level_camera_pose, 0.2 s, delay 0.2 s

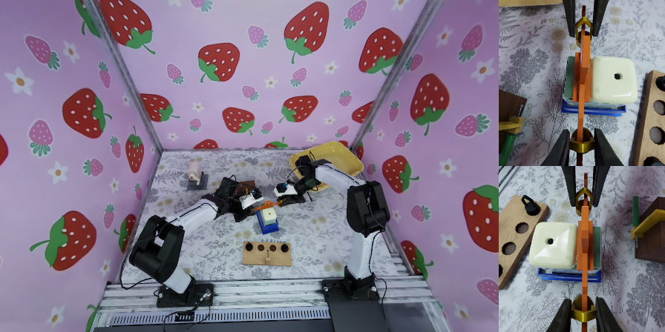R 142 800 462, -68 71 -21, -31 -1 95, 23. L 12 803 420, 67 71 21, 31 -1 -95, 22. Camera 911, 0 77 64, 100 0 0
R536700365432571479469499595023 L503701355567571521531499405022

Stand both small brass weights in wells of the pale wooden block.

R536700366433571479469500595012 L503700355568570522530500405011
